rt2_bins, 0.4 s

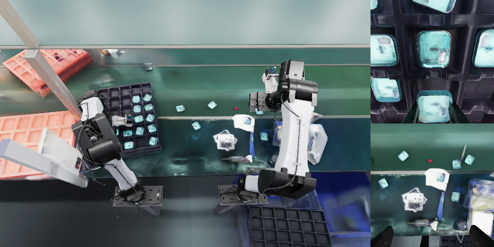R 277 -273 305, 44 1 -90, 0 -100 -1, 95. L 285 366 71, 0 -4 -100, -98 -19 1, 37. Camera -150 35 929, 49 -2 -87, -1 -100 1

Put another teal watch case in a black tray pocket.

0 128 128 128 128 128 128 0 128 128 128 128 128 128 255
